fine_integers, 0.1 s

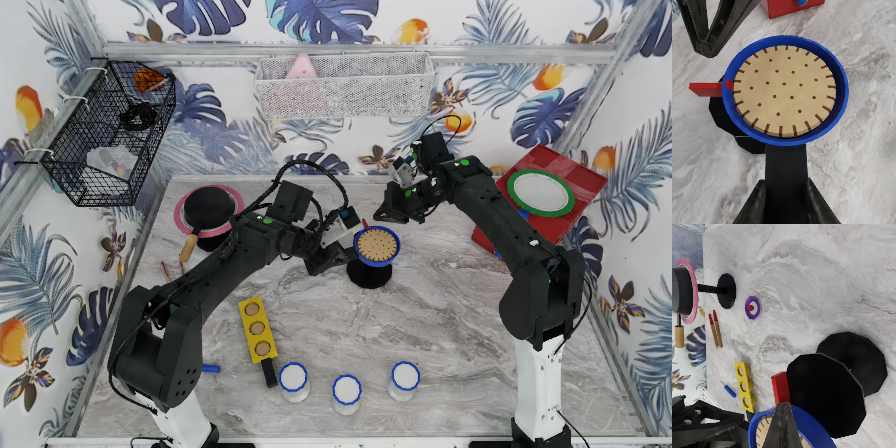R 452 -45 192, 20 63 -75, 11 -77 -62, 0. L 360 38 170, 22 -68 -70, -94 -33 2, 28. Camera -116 58 874, 62 -1 -78, -1 -100 1
45185,-4498,19156,-24383,-448,-2963,0,36017,3805,16969,20689,-14608,8570,2784

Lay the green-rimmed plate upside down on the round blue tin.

44066,-9274,20825,-23769,1446,-4585,0,36778,3851,16887,21398,-14012,8921,0
